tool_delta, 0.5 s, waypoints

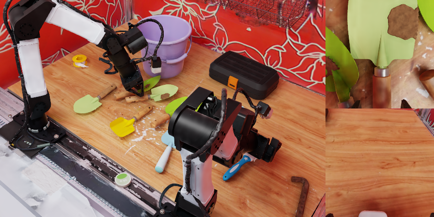R 304 788 771, 70 44 57, 67 -13 -73, 92. L -78 809 1027, 37 93 9, 24 -1 -97, 40. Camera 856, 0 66 75, 100 -1 0

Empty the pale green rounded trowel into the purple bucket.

R500500500500500500500 L488500531501498499501
